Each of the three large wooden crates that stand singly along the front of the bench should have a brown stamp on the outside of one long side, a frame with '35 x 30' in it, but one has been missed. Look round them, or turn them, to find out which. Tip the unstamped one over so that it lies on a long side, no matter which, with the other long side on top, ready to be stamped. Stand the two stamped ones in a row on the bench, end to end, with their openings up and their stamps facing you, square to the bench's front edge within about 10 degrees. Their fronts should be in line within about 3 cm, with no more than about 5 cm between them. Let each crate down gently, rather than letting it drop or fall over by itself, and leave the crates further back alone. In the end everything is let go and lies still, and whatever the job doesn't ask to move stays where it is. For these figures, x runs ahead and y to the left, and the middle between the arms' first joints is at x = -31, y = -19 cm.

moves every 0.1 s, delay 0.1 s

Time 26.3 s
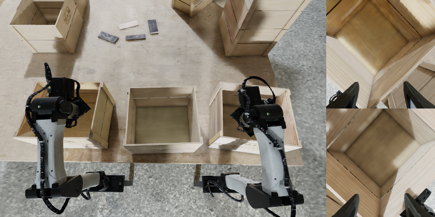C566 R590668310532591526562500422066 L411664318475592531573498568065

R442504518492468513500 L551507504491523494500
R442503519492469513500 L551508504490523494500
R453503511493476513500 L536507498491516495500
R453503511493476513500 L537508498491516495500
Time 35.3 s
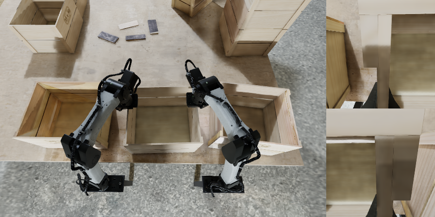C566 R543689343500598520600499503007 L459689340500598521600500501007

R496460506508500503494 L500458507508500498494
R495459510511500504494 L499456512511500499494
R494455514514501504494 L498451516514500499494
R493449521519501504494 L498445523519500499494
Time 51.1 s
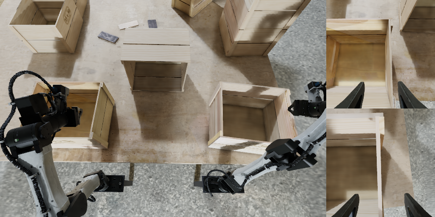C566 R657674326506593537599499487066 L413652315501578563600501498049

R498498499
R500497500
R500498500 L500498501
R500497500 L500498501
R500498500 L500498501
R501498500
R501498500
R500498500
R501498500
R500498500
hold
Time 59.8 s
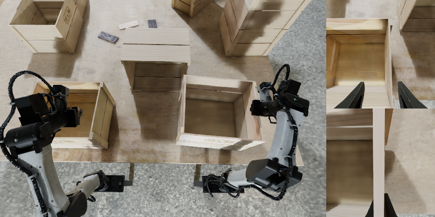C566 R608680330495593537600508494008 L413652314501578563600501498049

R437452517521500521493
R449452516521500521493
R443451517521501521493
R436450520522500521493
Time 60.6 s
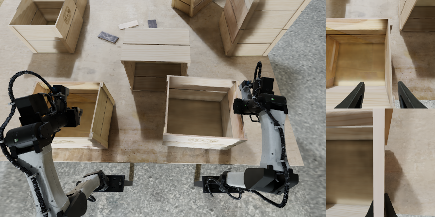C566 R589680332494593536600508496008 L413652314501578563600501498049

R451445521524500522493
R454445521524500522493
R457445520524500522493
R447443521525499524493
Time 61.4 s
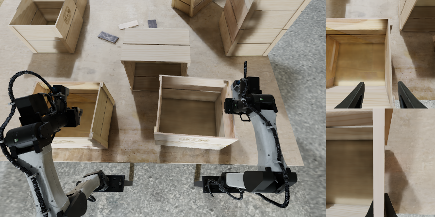C566 R581680332495593536600507495008 L413652314501578563600501498049

R455441522526499524493
R461441522526498525493
R466440522526499524493
R451438523526499525493
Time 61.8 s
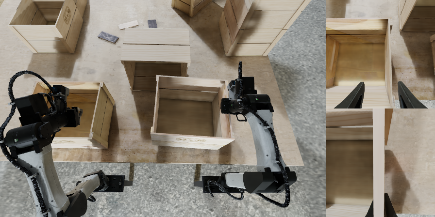C566 R577681332495593535600507496008 L413652314501578563600501498049

R451438524526499525493
R454440524526498525493
R462442524525497524493
R452440526525497525493
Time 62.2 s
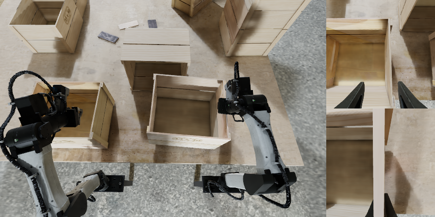C566 R573680332495593537600508495008 L413652314501578563600501498049

R452440526525498524493
R455440526525498524493
R461440526525497524493
R467440527525498524493
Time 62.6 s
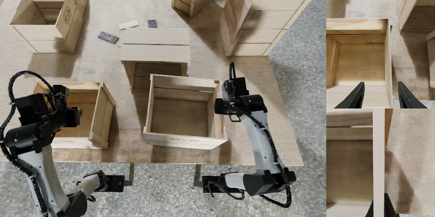C566 R569680331494593537600508496008 L413652314501578563600501498049

R468440527525498524493
R468440527525498524493
R453439528525498524493
R453444527524496523493
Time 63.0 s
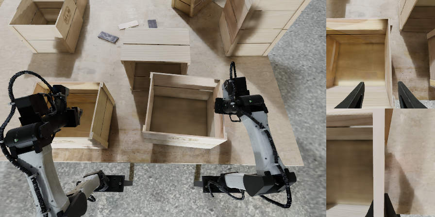C566 R569677332493592540599510494008 L413652314501578563600501498049

R456455526520495522493
R449465525516494520493
R442471524513495518493
R433470525513495518493
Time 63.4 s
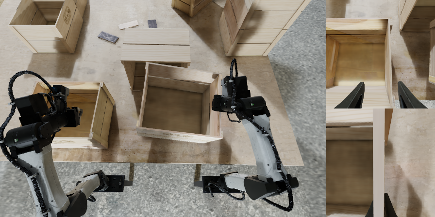C566 R562670333487587547598517495008 L413652314501578563600501498049

R444473527513496518493
R444475530511498518493
R442478533510500518493
R437477537510502518493
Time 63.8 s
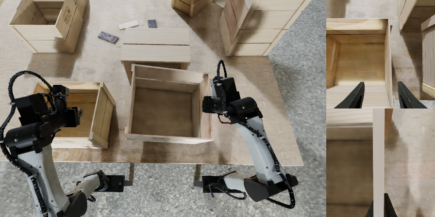C566 R550667331482586548598520501008 L413652314501578563600501498049

R446478537511502517493
R443477535511502518493
R441475534511502517493
R433472536512502518493
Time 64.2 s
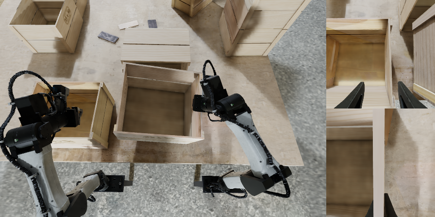C566 R540667332480586546598522500008 L413652314501578563600501498049

R442473536513501518493
R455475534513502518493
R453474534513502518493
R441473535513502518493
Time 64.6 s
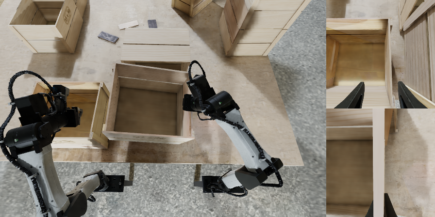C566 R531667332479587545597523501008 L413652314501578563600501498049

R444473537513503518493
R435474536514501519493
R447474533514501519493
R443472534514501519493
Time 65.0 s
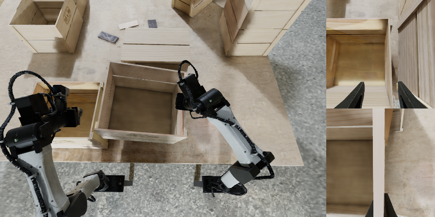C566 R523667333479587544597523500008 L413652314501578563600501498049

R438471534514502519493
R443470536515503519493
R451487536515503519493
R457503536514504519493
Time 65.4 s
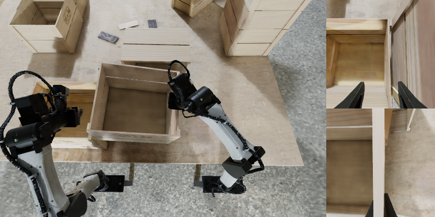C566 R516667333479587544597523501008 L413652314501578563600501498049

R457516538514503519493
R464516533512503514493
R471506529512501509493
R476499528512500506493
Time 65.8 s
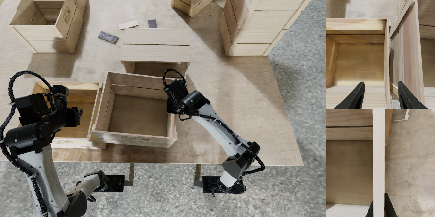C566 R517682333487592537599515497008 L413652314501578563600501498049

R477504527511500503493
R478507527510500503493
R482513524507499499493
R487518521505499497493
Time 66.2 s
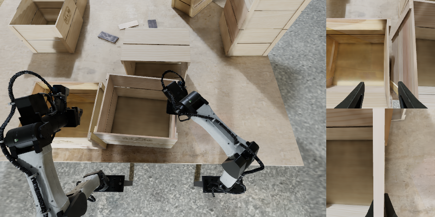C566 R517683333490592538599512497008 L413652314501578563600501498049

R490519518504498495493
R489514518505498497493
R488512517505497497493
R486512518505497498493
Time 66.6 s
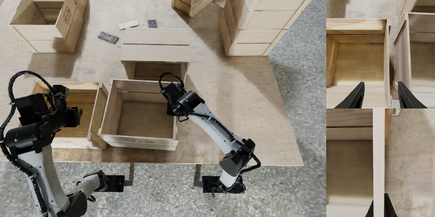C566 R520687332498594534600504496008 L413652314501578563600501498049

R485513518505497498493
R486513518505497498493
R488514517505497497493
R489516516504496496493
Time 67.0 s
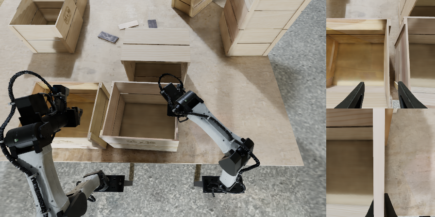C566 R520688332500594533600502496008 L413652314501578563600501498049

R491518515503496494493
R491518515503496495493
R491518515503496495493
R491517515503496495493
R491518515503496495493
R491517515503496495493
R491517515503497495493
R494514511502498496493
R498510507501498495494
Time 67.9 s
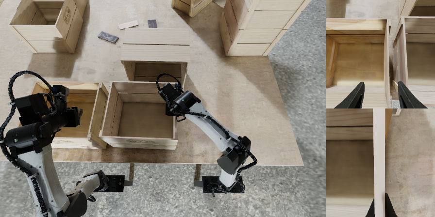C566 R517691335499594535600501498007 L413652314501578563600501498049

R502506502500498496494
R502506502500498496494
R503506501500499496494
R503506501500499496494
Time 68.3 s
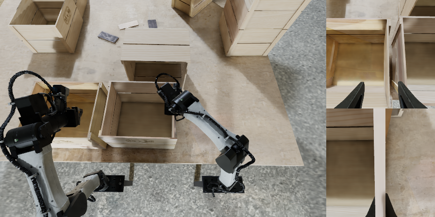C566 R517691335499593536600501498007 L413652314501578563600501498049

R509510495497499493494
R516514490494500490494
R522518484490500487494
R528522479487500483494
R528522479487500484522
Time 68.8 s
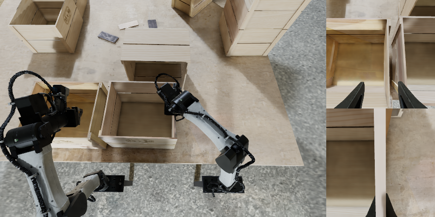C566 R517691335500593536600501498007 L413652314501578563600501498049

R528522479488500484522
R528522479487500485516
R530521478487501484500
R532522477486501484500
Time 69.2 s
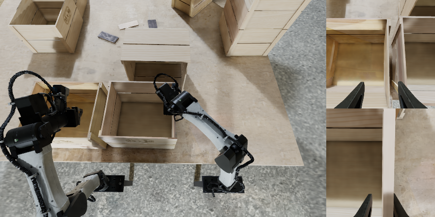C566 R516691336500593537600501500028 L413652314501578563600501498049

R532522477486501484500
R531504477486501485522
R529486477487502486522
R519461486492501492510
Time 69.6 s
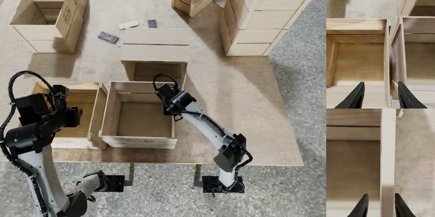C566 R516692336503594535600497500044 L413652314501578563600501498049

R512443492498501497500
R516450484499501499500
R521467472496501498500
R523483467493501497500
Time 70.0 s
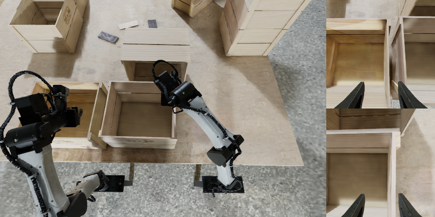C566 R513673341495589545600505500049 L413652314501578563600501498049

R519476469497502501500
R514465470501501505500
R511457470504501508500
R512463473502502507500
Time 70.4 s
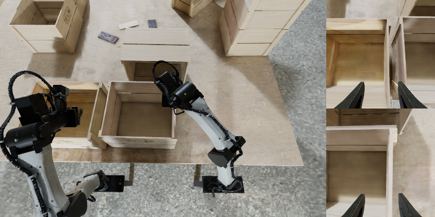C566 R513670338494589545600506501049 L413652314501578563600501498049

R513473478500502505500
R513484482498503502500
R514490482497502501500
R514490482497502501500
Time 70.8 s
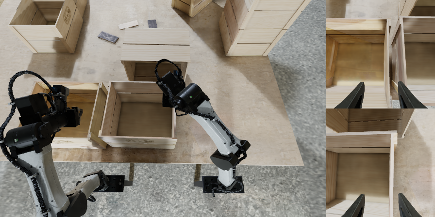C566 R513665336490587549599510501049 L413652314501578563600501498049

R514490482497502501500
R513492482496502500500
R512498484495501499500
R509504488494500497500
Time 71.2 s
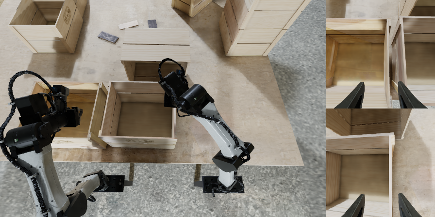C566 R515661335489586550599513500049 L413652314501578563600501498049

R505506491495500497500
R503505494496499498500
R500503498
R498501500
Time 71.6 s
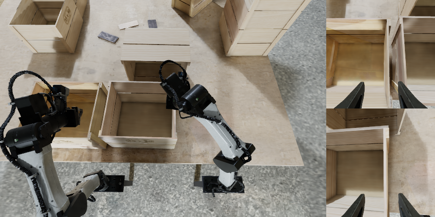C566 R517662332491588547599511499049 L413652314501578563600501498049

R498500501
R498502502
R498504502
R499504502
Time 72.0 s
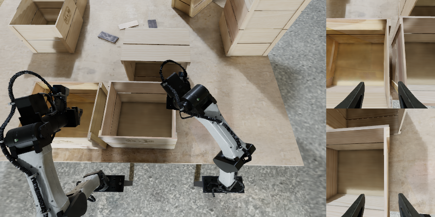C566 R517661331490588546599512499049 L413652314501578563600501498049

R499504502
R499504502
R499504502
R499504502
R499504502
R499503502
R498501503
R498500503
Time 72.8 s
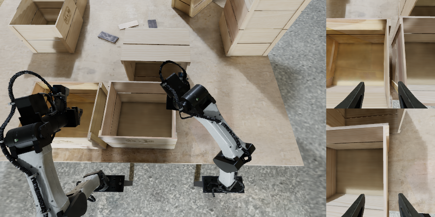C566 R517662331491589546599511499049 L413652314501578563600501498049

R498500503
R498500503
R498499503
R498500502
R498499502
R499498501
R500497501
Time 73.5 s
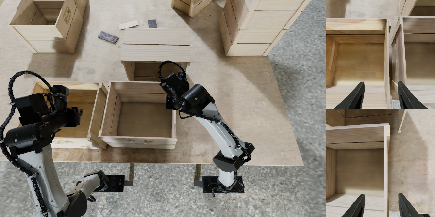C566 R516663332491589546599511499049 L413652314501578563600501498049

R500498500
R500498500
hold
hold
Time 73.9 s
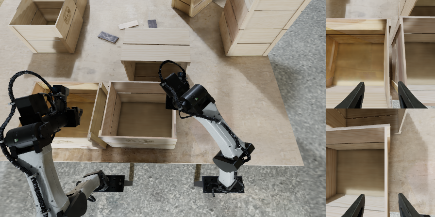C566 R516662332491588546599511499049 L413652314501578563600501498049

done
